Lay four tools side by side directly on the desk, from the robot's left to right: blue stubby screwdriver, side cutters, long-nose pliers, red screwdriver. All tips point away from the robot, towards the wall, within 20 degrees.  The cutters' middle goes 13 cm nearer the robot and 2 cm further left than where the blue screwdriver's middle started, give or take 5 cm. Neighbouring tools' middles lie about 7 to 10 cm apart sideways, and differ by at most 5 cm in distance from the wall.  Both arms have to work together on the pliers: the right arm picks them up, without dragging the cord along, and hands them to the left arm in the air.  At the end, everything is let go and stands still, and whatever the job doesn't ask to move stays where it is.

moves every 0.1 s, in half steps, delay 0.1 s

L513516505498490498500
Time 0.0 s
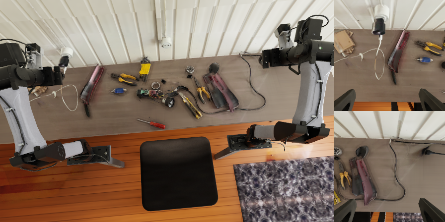C571 R599677368494588546599500513092 L380676346495587550599499511092

L525530511495480493500
L540550516493466489493
L546552521493452487493
L526534517499458492500
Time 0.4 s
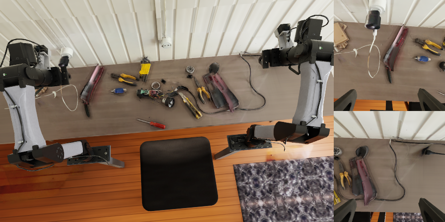C571 R599677368494588546599500513092 L386682347495590544598496518088

L522532521499452492495
L525542525497446490495
L541560529493442487493
L545568529491440487500
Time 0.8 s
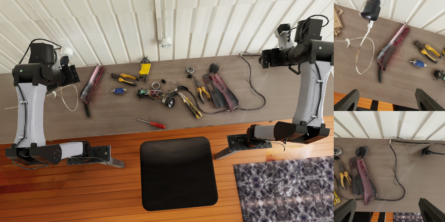C571 R599677368494588546599500513092 L392689349491592539593493537081

L543564527491436487494
L541562527493434487500
L542562525493434487494
L544566523491434487495
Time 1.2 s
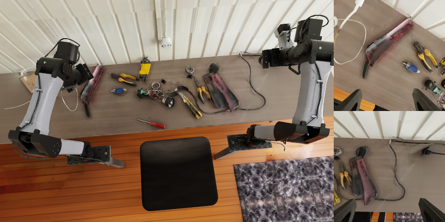C571 R599677368494588546599500513092 L401700353489595530580491560073

L546566523491436487493
L546568521489436487495
L546570519489436487494
L548570519489438487500
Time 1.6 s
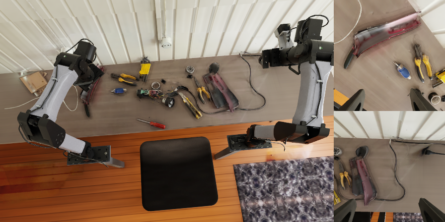C571 R599677368494588546599500513092 L409710357488597521559490580065

L552572518488438485500
L557572516488440485500
L559570516488440483500
L559564516490442483500
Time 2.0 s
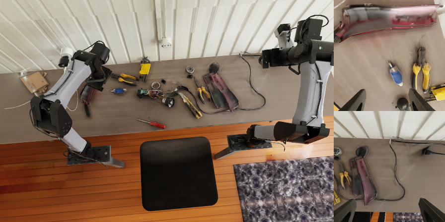C571 R599677368494588546599500513092 L417722361488599511534493594063

L545542513494456485500
L539534514495460487500
L537528512495464487500
L537530512493468489495
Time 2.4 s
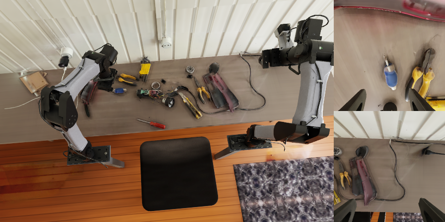C571 R599677368494588546599500513092 L422731363492599506512495599063

L535528508493472489500
L526516505495480491500
L522512502495484493500
L520512500493486493500
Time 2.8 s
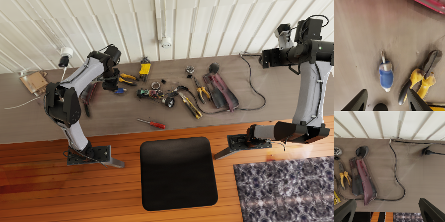C571 R599677368494588546599500513092 L426736364495600504500496600058

L520516500492486495500
L520516498492486495500
L522512498492488495500
L522512498492488495500
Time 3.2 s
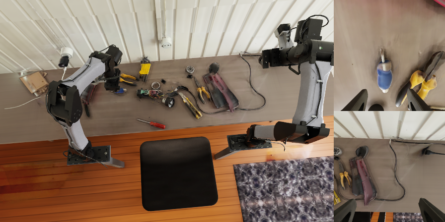C571 R599677368494588546599500513092 L427738365497600502494498600058

L518510498492490495500
L514506498494494497500
L511502495494496497500
L509500495494498497500
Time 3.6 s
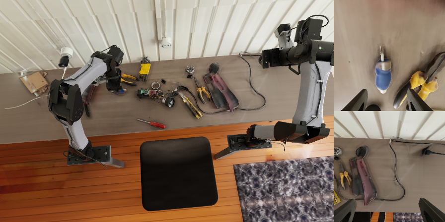C571 R599677368494588546599500513092 L428740366497600502490498599058

L509500495494498497500
L509500493494498499500
L507500493494498499500
L503502490494500501500
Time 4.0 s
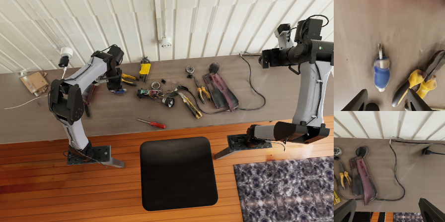C571 R599677368494588546599500513092 L430739367499600502489498599058

L499500488494500501500
L497500488
L497500492
L498500496
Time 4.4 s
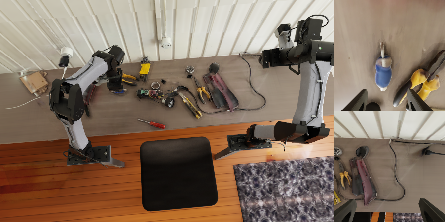C571 R599677368494588546599500513092 L430740366499600500489500599058

hold
hold
hold
hold
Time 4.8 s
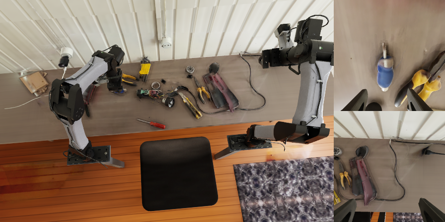C571 R599677368494588546599500513092 L430740365498600499489501599058

L502516500500504500500
L506530499500508500500
L506540499500510500500
L506536501502510500500
L500536498502508500500
L498534498502508498500
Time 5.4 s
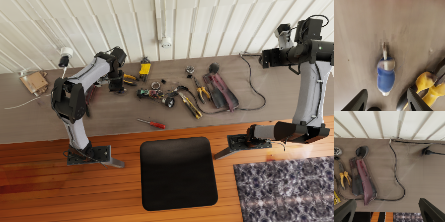C571 R599677368494588546599500513092 L431743365498600498491502600058

L498534498502506498500
L498534498502506498500
L498534498
L496534498
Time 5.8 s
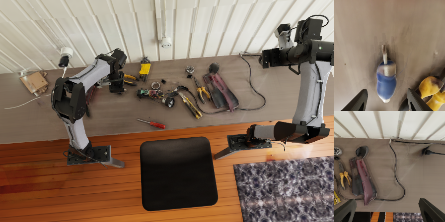C571 R599677368494588546599500513092 L431746364498600498491501600058

L496532498
L498524498
L498520498
L498516498
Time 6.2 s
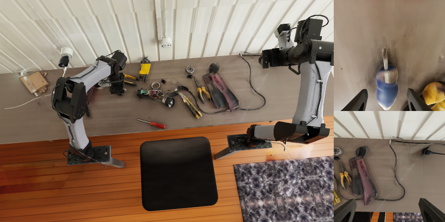C571 R599677368494588546599500513092 L431748364498600499492501600058

L498516498
L496516498
L496516498
L498512498
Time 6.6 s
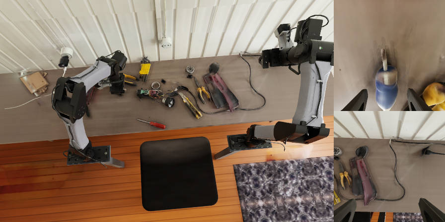C571 R599677368494588546599500513092 L431749364498600499492501600058

L498506502
hold
hold
hold
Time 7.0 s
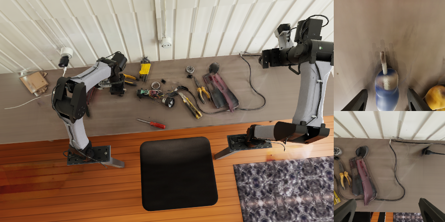C571 R599677368494588546599500513092 L431750364499600500494500600058

hold
hold
L500500498500500502460
L500500498500500502460
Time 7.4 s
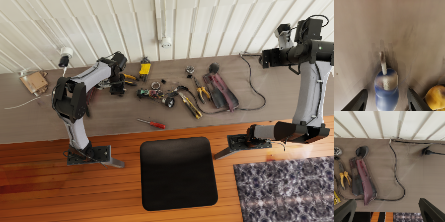C571 R599677368494588546599500513092 L431750364499600500494500600049

L498500498500498500461
L498500498500498500472
L498500498500498500472
L500500498500500500472
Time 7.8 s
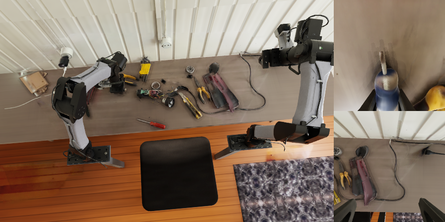C571 R599677368494588546599500513092 L431750364499600500494500600029

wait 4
L500470498
L500442498
L495406491500504500490
L493374491500510500490
L488376483504526498490
L481396468506540497490
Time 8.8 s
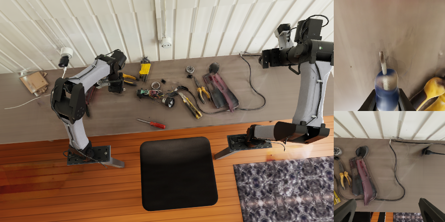C571 R599677368494588546599500513092 L430743363498600497497503600029

L471432451502548498490
L466460444500554500490
L464478446498556500490
L465480452500558500490
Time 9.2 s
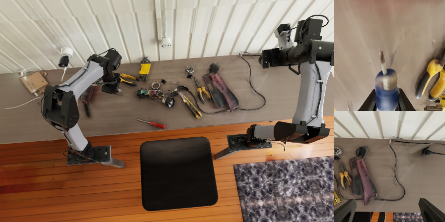C571 R599677368494588546599500513092 L427736356498600498518502598029

L470476459504558496490
L472474463509558495490
L473476469509558495490
L475478473511560495490
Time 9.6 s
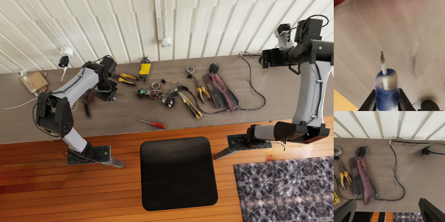C571 R599677368494588546599500513092 L422736346497600494544506590029

L476482477511560495490
L477482475511560493490
L476482477513560493490
L476482477513560493490
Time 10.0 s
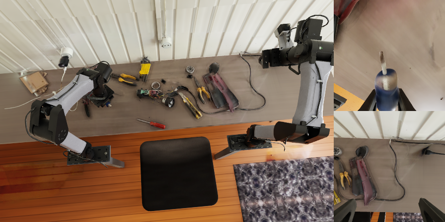C571 R599677368494588546599500513092 L417737339497600494567506574029

L476482477513560493490
L476484477511560495490
L474486477511560495490
L475486475511560495490
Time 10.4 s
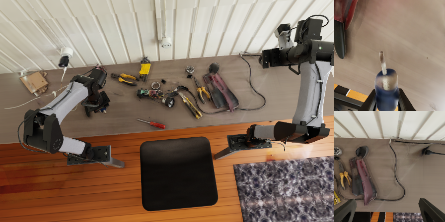C571 R599677368494588546599500513092 L413737332498600494584505553029

L473490473511560495490
L475492473513558495490
L478508479511552495490
L483518488513544495490
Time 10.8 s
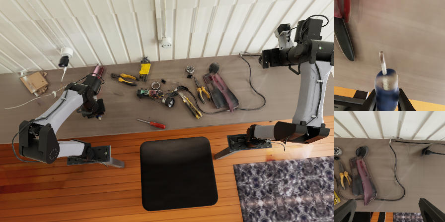C571 R599677368494588546599500513092 L409739324499600494596503529029

L488524499512536497490
L495510511515526496490
L499506524517516496490
L501504530517508496490
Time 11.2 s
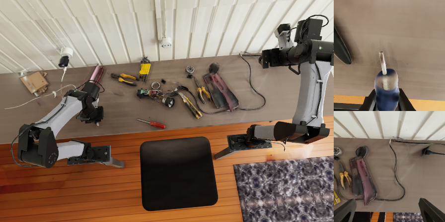C571 R599677368494588546599500513092 L407744319499600492599502514029

L501508526514506498490
L501506524512504497490
L499508524512502497490
L500508522510502497490
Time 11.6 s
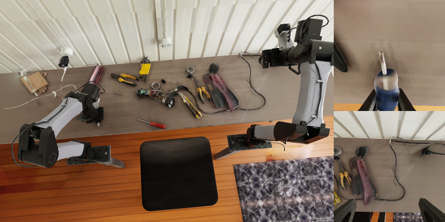C571 R599677368494588546599500513092 L407747320499600495599501511029

L500510520508502499490
L502506522508502499490
L502502522508502499490
L502496520508502499490
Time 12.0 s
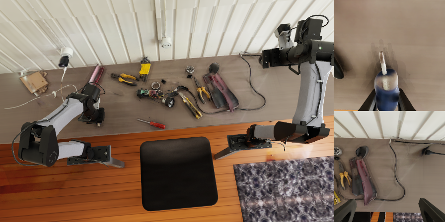C571 R599677368494588546599500513092 L406749320499600495599501511029

L502494518508502499490
L500494516508502499490
L500494516508502499490
L500494514506502499490
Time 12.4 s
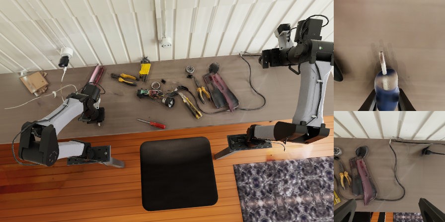C571 R599677368494588546599500513092 L407749321500600496599501511029

L501494512
L499494510
L499494510
L501494508
